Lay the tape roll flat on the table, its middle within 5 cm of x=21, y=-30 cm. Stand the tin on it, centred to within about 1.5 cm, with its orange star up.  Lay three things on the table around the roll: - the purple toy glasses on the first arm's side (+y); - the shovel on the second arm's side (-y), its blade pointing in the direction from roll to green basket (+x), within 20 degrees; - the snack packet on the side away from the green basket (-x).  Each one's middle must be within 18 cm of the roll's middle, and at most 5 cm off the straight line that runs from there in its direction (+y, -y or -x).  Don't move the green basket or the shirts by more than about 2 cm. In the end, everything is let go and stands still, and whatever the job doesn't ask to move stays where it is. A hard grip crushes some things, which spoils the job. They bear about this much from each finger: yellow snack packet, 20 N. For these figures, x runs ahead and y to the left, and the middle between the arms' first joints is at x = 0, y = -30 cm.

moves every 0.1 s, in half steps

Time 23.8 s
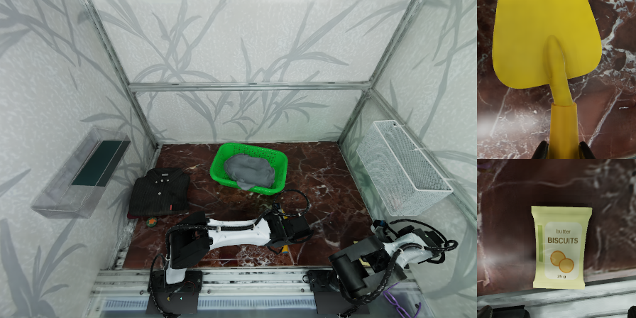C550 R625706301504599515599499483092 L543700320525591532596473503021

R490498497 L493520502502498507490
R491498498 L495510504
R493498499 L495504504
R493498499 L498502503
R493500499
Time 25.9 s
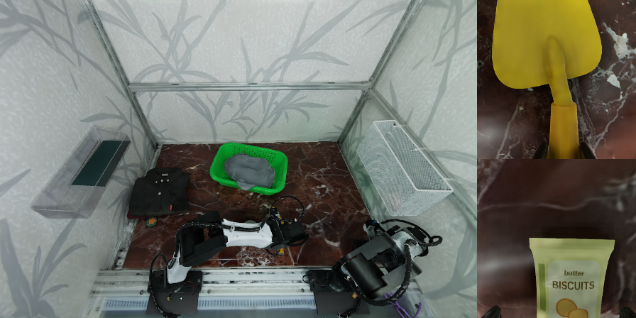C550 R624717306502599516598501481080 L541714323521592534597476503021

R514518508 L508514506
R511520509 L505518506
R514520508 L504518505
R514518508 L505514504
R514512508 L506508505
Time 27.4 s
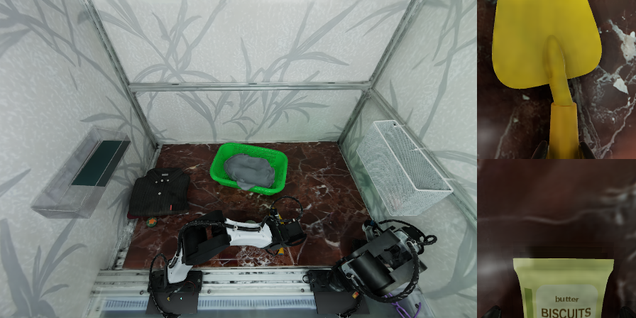C550 R626721308504599516598499481080 L542718323523592533597475502021

hold
hold
hold
R500500500500498500476 L500500500500500500520
R500500500500498500476 L500500500500500500520
R500500500500500500487 L500500500500498500513
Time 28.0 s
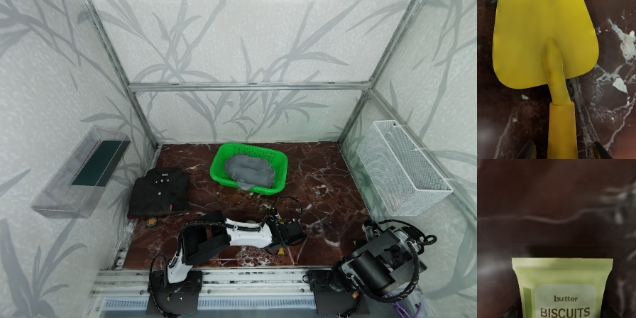C550 R626721307504599516598499481057 L542718323523592533597475502039

hold
hold
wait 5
R500500500500500500495
R500500500500500500495
R500500500500500500495
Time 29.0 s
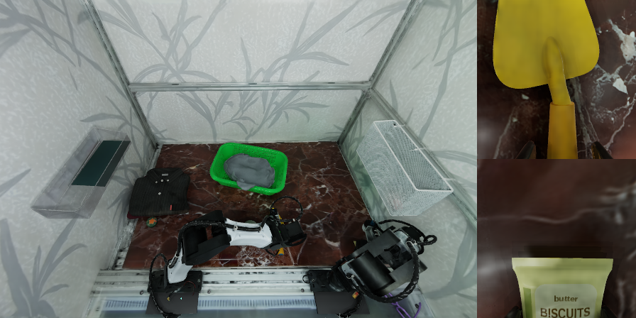C550 R626721307504599516598499481052 L542718323523592533597474503039

R500500500500500500495
R500500500500500500495
hold
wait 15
R492476501 L502470501
R482452501 L502440501
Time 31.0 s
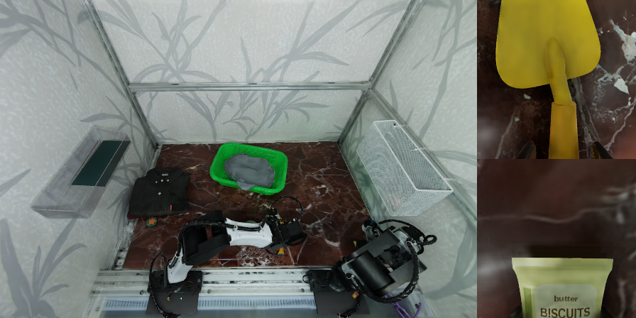C550 R626721307504599516598499481049 L542718323522592533597475503039

R463438502500498500500 L494416501
R451432505 L484402501
R437440507499498504500 L456406498
R428448505498498506500 L436416501502498501500
R432452516497494508500 L415444505
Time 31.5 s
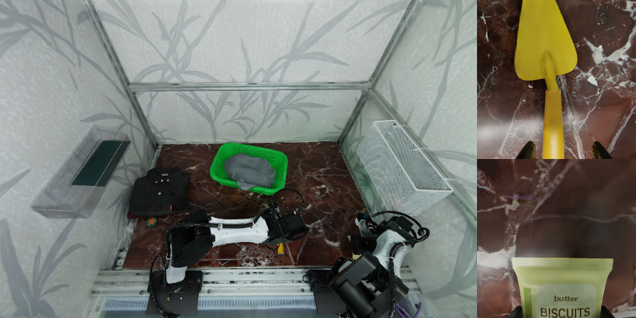C550 R615710310505598517599497489049 L539702324524591534596474504039

R439454526496490505500 L398476504501498508500
R444464540496484505500 L389496503500498510500
R450472548499482502500 L396498503502500507500
R449482549499480502500 L402492502502500504500
R451486550500478500500 L406490503503500502500
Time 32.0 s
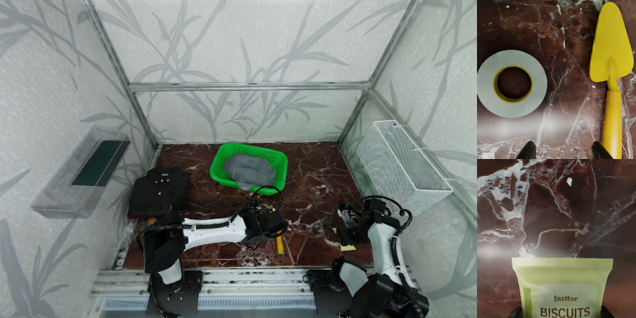C550 R602706318499599515599499510049 L519701325518592534598479507039

R448486551504474498500 L409490506
R447486555507472498500 L406494503503500502500
R444486550510470497500 L406496503502500504500
R440482547510468497500 L408498502502500504500
R433482537511468499500 L406502500
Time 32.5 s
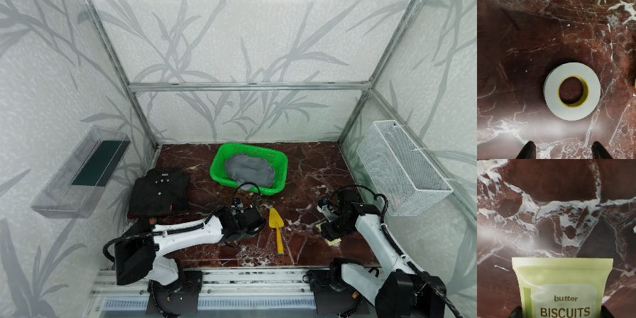C550 R588706323495599511593500537049 L502699327515592537597480510039

R431484530510466500500 L403504498501500506500
R429484516510466500500 L405504495499502507500
R430484509509466502500 L406506493499502507500
R426484504509468502500 L405508492497502508500
R426484501509470502500 L405510489497504508500
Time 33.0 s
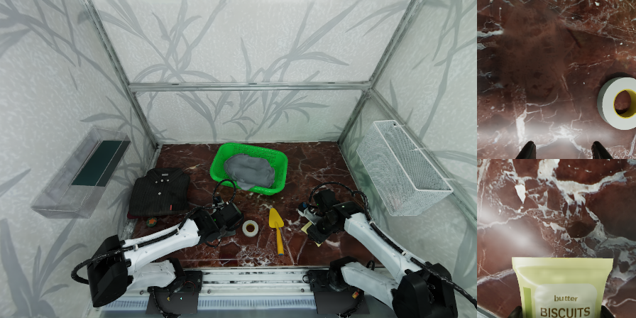C550 R573706322492599510578500563049 L483698329511591540597482514039

R424484500508472503500 L407512489497504508500
R423484501508474503500 L410514486495506506500
R422484503508478503500 L411514487494506508500
R419484503509478505500 L413514485494506508500
R418484505508480506500 L417516483494508508500
